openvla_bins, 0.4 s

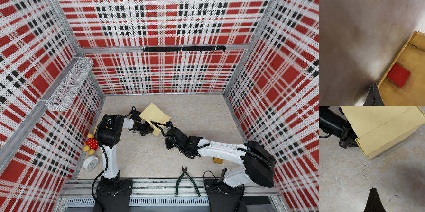R 49 201 816, -42 2 91, 88 -26 41, 0. L -45 187 982, 79 32 53, 56 -73 -39, 0. Camera 884, -2 -64 -77

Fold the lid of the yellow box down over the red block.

128 128 128 128 128 128 0 128 129 128 127 128 128 0
